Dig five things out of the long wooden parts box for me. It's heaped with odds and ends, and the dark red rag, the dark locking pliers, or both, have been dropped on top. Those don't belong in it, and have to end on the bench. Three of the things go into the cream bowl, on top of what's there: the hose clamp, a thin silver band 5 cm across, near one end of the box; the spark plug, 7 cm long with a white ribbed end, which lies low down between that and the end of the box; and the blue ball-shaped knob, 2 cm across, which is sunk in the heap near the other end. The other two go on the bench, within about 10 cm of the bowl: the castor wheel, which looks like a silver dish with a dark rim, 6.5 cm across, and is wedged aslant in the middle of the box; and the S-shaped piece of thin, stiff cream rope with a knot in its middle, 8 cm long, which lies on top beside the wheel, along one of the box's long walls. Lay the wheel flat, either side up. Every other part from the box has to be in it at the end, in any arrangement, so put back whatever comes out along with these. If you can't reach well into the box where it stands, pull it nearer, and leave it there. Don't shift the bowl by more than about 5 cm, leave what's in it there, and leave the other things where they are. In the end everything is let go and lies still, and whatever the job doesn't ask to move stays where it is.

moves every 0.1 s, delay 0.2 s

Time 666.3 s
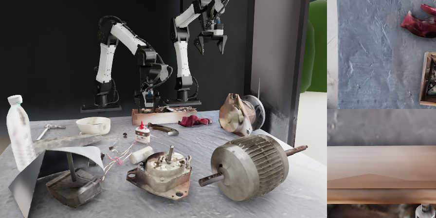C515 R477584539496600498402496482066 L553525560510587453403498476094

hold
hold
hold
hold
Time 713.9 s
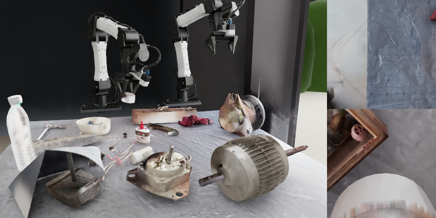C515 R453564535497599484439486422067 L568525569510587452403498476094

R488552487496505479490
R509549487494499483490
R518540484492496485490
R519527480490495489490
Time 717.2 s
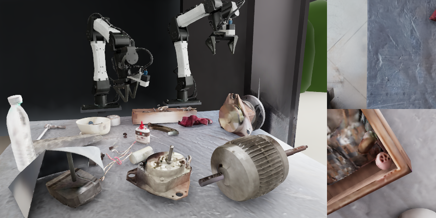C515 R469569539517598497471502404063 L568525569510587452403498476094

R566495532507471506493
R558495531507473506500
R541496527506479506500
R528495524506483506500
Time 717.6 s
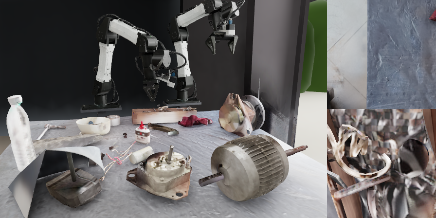C515 R494570548512599507503506400055 L568525569510587452403498476094

R511495518505489505500
R502495513504493504500
R496495511503496504500
R497495510503497503500
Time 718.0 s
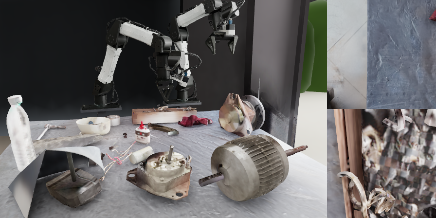C515 R502570552508599510516509402055 L568525569510587452403498476094

R499495509502498503500
R500495509502498502500
R500496508502498502500
R499499506
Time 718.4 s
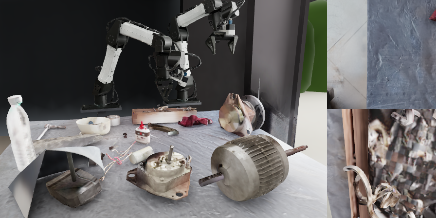C515 R502569553507599511517510402055 L568525569510587452403498476094

R499500503
hold
hold
hold
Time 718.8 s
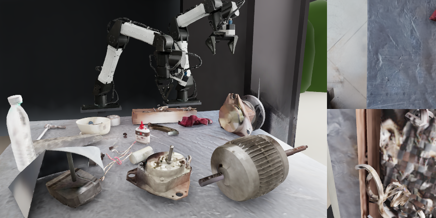C515 R501569555505599513518512402055 L568525569510587452403498476094

hold
R501512501
R502525502501500499500
R502534502
R503538501501499498500
R506533499500499497500
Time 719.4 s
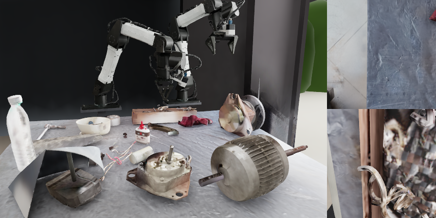C515 R501573556503599515518514403055 L568525569510587452403498476094

R508527497499500496500
R507524497499500496500
R506523497499500497500
R504518498
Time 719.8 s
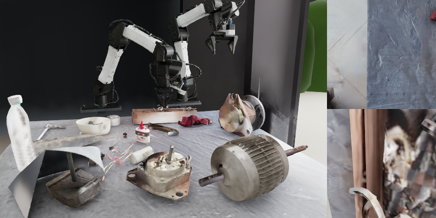C515 R501580556504599516518515403055 L568525569510587452403498476094

R503514498
R502510498
R501508499
R501508499
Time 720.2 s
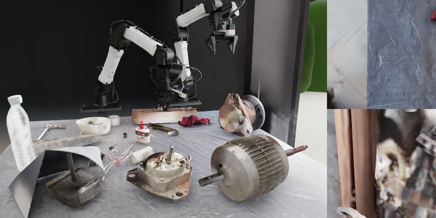C515 R502583556504599516519515403055 L568525569510587452403498476094

R501508499
R501506499
R501503499
R500502499
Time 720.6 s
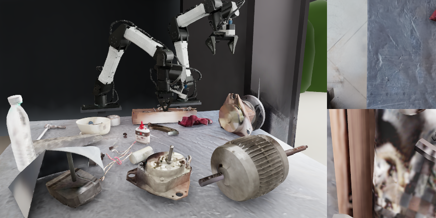C515 R502584556505599516519514403055 L568525569510587452403498476094

hold
hold
R499500500500500500469
R499500500500500500469
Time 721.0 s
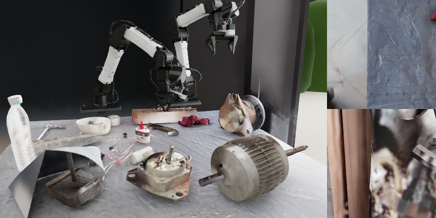C515 R502585556506599515519514403055 L568525569510587452403498476094

R499500498499500500484
R499500496497500500487
R499500496497500500487
R499500496497500500487
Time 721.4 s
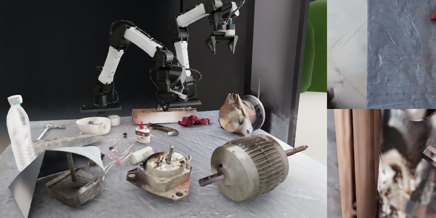C515 R502585557506598517519516403037 L568525569510587452403498476094

R501495496
R503490495
R504485495
R506479494
R506469496
R504460499
R499460503
R495463505503500503490
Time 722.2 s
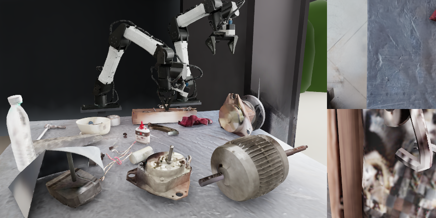C515 R505579554508599513519511402037 L568525569510587452403498476094

R493472507503500503490
R493479507503500503490
R493484507503500502490
R495485506503500502490
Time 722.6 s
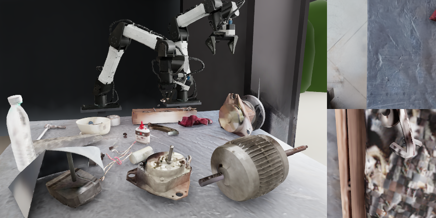C515 R505574554507599513519511403037 L568525569510587452403498476094

R497485505
R497485504
R498488504
R497493505
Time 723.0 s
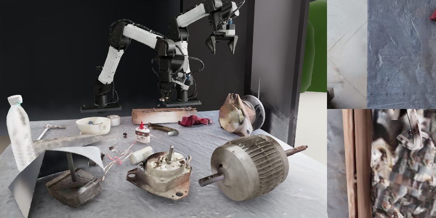C515 R505572554506599513519512403037 L568525569510587452403498476094

R497496504
R499497503
R501497502
R502498501
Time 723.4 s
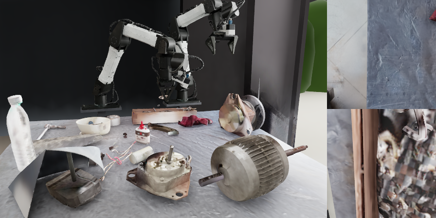C515 R503571555504599515519514403037 L568525569510587452403498476094

R503498500
R502498500
R502498500
hold
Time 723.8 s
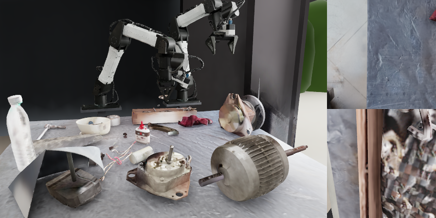C515 R504571555505599516519515403037 L568525569510587452403498476094

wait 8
R491498487498503499490
R480498476497506500490
R463498457496511501490
R447501442495515503490
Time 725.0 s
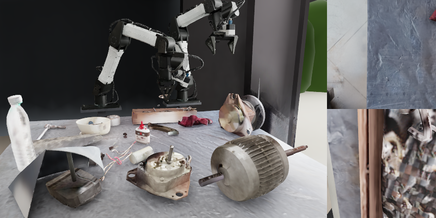C515 R503569554507599515519514403037 L568525569510587452403498476094

R438505433494517505490
R436506432494515506490
R437507434494514507490
R437507435494513507490
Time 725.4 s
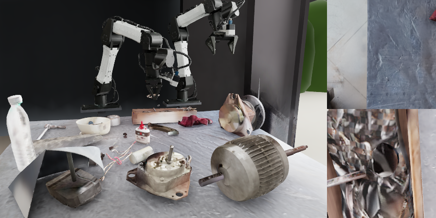C515 R487566534509599510499510401037 L568525569510587452403498476094

R441520439493515508490
R445534441493517508490
R463558459495515508490
R477579474497512508490
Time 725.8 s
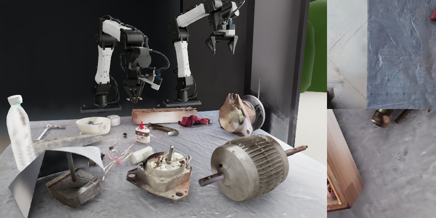C515 R468566514508600501480502402037 L568525569510587452403498476094

R488582488500507507490
R494572490499505505490
R497554489497504504490
R496544490498504503490
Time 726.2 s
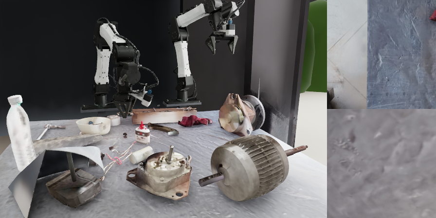C515 R463584510504600500474501403037 L568525569510587452403498476094

R495536494499504504490
R493531498501504505490
R491527501502504505490
R491526502503504506490
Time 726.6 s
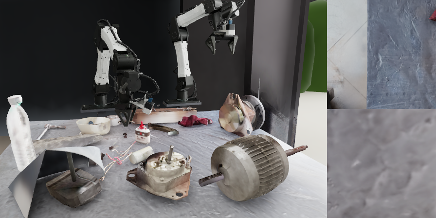C515 R464588507506600496474497404037 L568525569510587452403498476094

R490526503503504506490
R490526504503504506490
R491522504503503505514
R494513502502502503513
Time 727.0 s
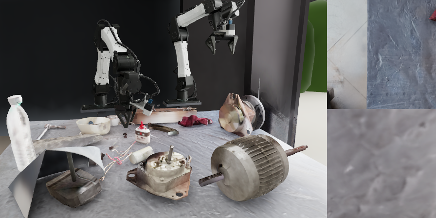C515 R463591507504600496472498404037 L568525569510587452403498476094

R497504499500502501510
R498503498
R498503498
R498503498
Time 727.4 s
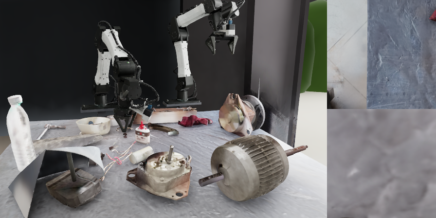C515 R462594508502600499471500404049 L568525569510587452403498476094

R498503498
R499503498
R499503498
R499503498
R499503498
R499503499
R499503499
R499503499
R500503499
R499503499
R499503499
R499502499
R500503499
R500488499
R499473499
R498447498498500500500
R499422498497499499500
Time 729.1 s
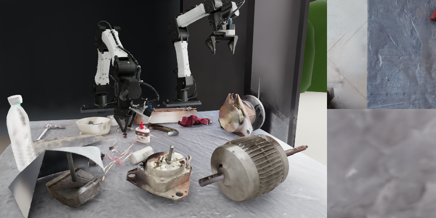C515 R462594508501600498470499404049 L568525569510587452403498476094

R492403502495499497500
R484392508494499496500
R471391514494499497500
R463397517495499497500
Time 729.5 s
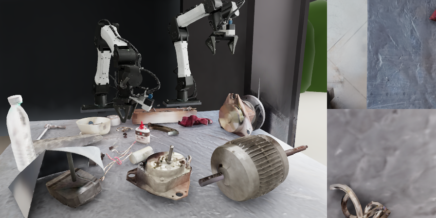C515 R462575504503600491470493405049 L568525569510587452403498476094

R461411520497497498500
R463421522498496499500
R471435523499495499500
R478446523500495499500
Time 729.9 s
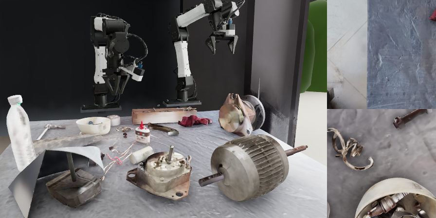C515 R453550502505598483466486407049 L568525569510587452403498476094

R485460523501495499500
R491468522501495499500
R494475520500496498500
R496477518500496498500
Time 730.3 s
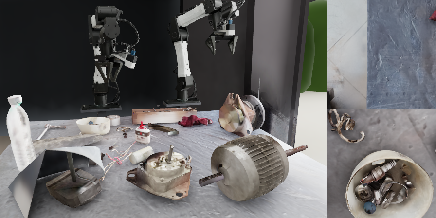C515 R448543503504599484467486407049 L568525569510587452403498476094

R496476516499497498500
R496476516499497498500
R497478514498497497500
R498483511499498497500
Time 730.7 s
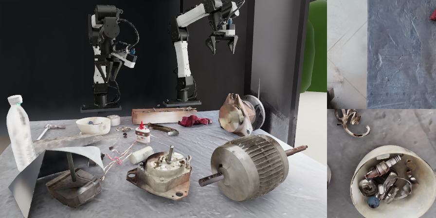C515 R448541505504599484469486406049 L568525569510587452403498476094

R500493506
R502501502
R503505500
R502505499
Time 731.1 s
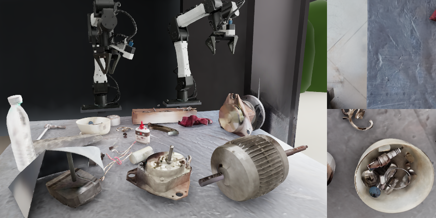C515 R447535508506598482470485406049 L568525569510587452403498476094

R502505498
R501505498
R501505498
R500505498
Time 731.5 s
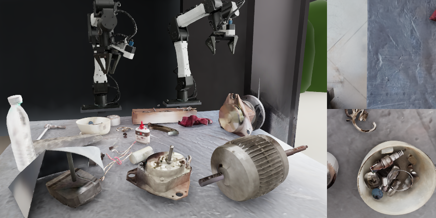C515 R447535508507598483470486406049 L568525569510587452403498476094

R501505498
R500504498
R500504498
R500504498
R500502499
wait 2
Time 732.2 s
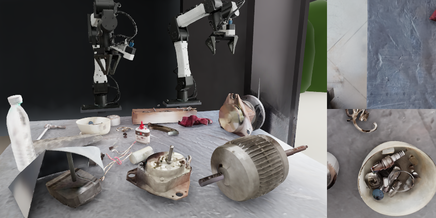C515 R447536508507598484470486405049 L568525569510587452403498476094

hold
hold
hold
hold
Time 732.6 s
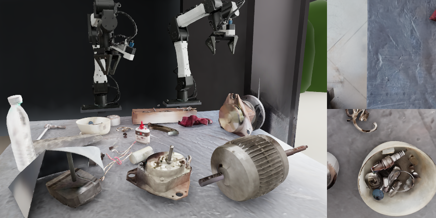C515 R447536508507598484470486405049 L568525569510587452403498476094

hold
hold
hold
hold
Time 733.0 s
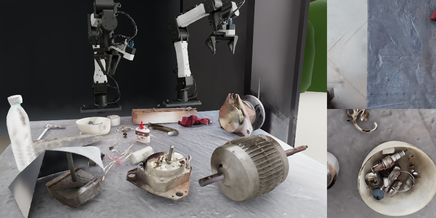C515 R447536508507598484470487405049 L568525569510587452403498476094

hold
hold
hold
hold
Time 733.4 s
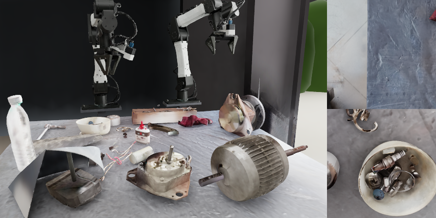C515 R447536508507598484470487405049 L568525569510587452403498476094

done
